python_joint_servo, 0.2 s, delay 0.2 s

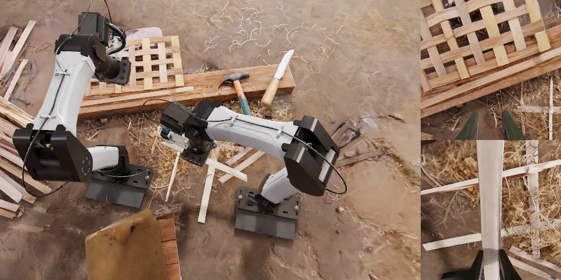R joints 71 83 59 -62 0 -7, 79 0 106, 2 6 -100, 98 -19 1, 18. L joints 9 65 63 -65 4 9, 248 271 198, 40 0 -92, 0 -100 0, 29. Camera -203 -81 872, 41 7 -91, 20 -98 2
right.servo_j([1.244, 1.453, 1.035, -1.087, -0.001, -0.125])
right.gripper.move(0.018)
left.servo_j([0.163, 1.127, 1.099, -1.134, 0.065, 0.151])
left.gripper.move(0.029)

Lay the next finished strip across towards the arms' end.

right.servo_j([1.436, 1.503, 0.968, -0.949, -0.004, -0.071])
right.gripper.move(0.000)
left.servo_j([0.163, 1.123, 1.099, -1.133, 0.065, 0.151])
